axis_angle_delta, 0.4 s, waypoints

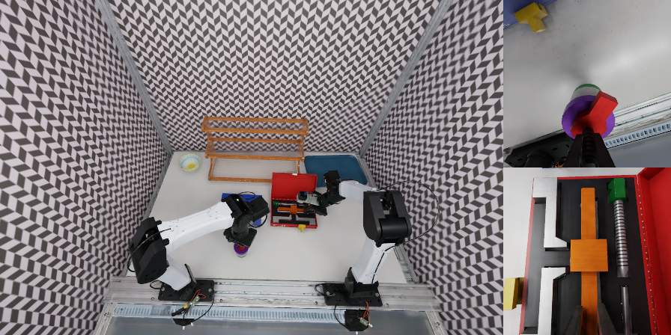R 331 -180 46, 3 58 -81, 100 -5 0, 14. L 143 104 132, -3 1 -100, -42 -91 0, 12. Camera -139 46 908, 64 3 -77, 3 -100 -1

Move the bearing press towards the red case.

right position: 0.0 -0.1 -0.4; rotation: -0.83 -0.07 -0.55 0.6; gripper: 0.0
left position: -0.5 -9.4 0.4; rotation: 0.02 -0.07 1.00 46.4; gripper: 0.0
